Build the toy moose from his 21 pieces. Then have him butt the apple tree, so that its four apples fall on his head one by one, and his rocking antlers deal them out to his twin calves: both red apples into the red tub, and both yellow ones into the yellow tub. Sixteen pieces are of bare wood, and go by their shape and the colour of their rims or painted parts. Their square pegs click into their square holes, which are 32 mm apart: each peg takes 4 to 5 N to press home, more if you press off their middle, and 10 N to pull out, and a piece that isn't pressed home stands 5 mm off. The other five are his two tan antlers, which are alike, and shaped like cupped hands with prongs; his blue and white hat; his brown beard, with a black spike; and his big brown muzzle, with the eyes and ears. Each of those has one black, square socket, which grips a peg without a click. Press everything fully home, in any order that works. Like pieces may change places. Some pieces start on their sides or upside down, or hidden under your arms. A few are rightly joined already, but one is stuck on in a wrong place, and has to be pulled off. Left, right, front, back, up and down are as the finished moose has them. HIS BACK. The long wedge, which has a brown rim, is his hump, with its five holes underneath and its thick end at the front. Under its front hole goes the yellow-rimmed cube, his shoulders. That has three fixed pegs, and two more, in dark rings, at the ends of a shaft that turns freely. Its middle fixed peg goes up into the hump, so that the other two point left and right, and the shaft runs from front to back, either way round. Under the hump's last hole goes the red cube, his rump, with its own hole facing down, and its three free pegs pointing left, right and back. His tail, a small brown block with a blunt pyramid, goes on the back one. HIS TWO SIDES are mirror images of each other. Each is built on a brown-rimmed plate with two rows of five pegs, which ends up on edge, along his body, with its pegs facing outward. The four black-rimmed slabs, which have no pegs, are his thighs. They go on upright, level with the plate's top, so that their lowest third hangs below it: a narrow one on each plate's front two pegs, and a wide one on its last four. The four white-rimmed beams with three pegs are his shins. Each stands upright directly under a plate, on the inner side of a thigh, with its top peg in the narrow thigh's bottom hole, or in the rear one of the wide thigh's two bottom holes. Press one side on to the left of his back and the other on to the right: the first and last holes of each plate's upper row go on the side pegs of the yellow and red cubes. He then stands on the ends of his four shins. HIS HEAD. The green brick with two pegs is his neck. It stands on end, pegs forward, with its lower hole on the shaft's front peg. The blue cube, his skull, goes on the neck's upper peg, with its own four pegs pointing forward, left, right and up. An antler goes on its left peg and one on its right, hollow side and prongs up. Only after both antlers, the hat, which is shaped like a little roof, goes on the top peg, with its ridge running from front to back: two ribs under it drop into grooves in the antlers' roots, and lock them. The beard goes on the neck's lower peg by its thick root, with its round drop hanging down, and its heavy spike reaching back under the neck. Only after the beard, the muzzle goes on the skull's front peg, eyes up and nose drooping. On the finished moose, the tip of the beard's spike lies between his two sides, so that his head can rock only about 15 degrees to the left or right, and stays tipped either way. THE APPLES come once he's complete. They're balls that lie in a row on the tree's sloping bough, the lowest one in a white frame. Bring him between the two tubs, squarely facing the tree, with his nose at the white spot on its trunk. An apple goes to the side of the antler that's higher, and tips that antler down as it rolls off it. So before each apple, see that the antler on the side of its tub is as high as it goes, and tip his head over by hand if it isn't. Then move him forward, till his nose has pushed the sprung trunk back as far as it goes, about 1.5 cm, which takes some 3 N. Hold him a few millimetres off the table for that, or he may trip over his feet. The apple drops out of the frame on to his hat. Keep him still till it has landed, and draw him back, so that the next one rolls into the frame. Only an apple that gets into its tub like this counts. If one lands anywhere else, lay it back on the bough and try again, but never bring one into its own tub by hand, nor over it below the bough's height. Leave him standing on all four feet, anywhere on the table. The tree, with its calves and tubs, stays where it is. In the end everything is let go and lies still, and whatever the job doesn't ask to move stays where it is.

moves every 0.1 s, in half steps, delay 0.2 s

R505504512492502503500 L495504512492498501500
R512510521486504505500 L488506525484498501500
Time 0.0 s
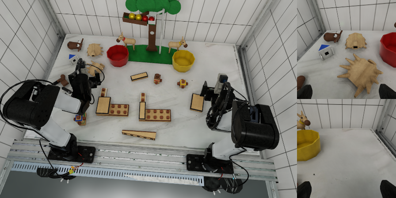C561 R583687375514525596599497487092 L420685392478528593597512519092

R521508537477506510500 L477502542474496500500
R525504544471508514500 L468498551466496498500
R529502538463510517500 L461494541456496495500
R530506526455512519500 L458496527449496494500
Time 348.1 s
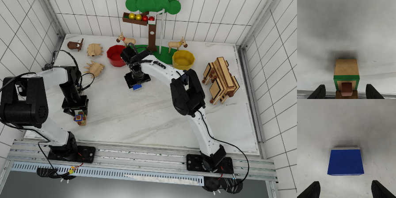C561 R486701383488597522591502542069 L418706339504596472599500512056

R500484504 L499520510
R498484502 L500522506
R498484502 L500520504
R498484502 L501512508
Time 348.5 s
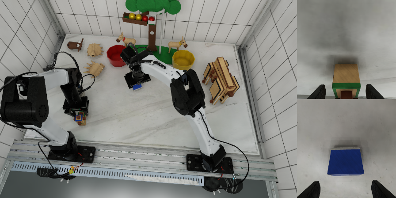C561 R486701383488597522591502542069 L418709339504596472599500512056

R498484504 L499508510
R500484502 L499506510
R500484504 L501506508
R500486502 L501506508
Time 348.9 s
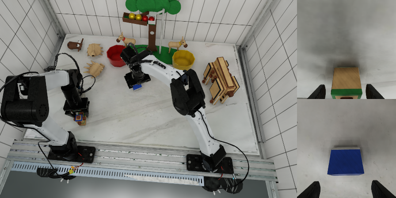C561 R486701383488597522591502542069 L418710339504596473599499512056

R500486502 L499506508
R500486502 L498506506
R500486502 L498504506
R500486502 L498504506
R500486502 L498504506
R498488502 L498504506
R498492502 L498504506
L498504506
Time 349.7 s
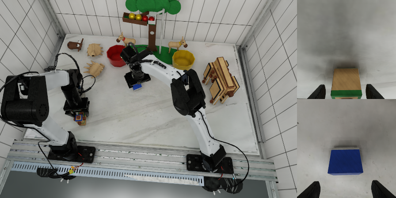C561 R486699383487597523591502542069 L418710339504596473599499512056

L498504504
hold
hold
hold
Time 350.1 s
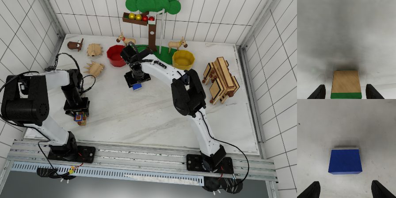C561 R486699383487597523591502542069 L418711340504596474599499512056

hold
hold
L500500500500498500460
R502504500 L500500500500498500460
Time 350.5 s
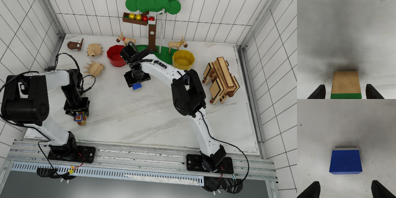C561 R485698383487596523591502542069 L418711340504596474599499512056

L500500500500500500464
L500500500500500500471
L500500500500500500471
L500500500500500500471
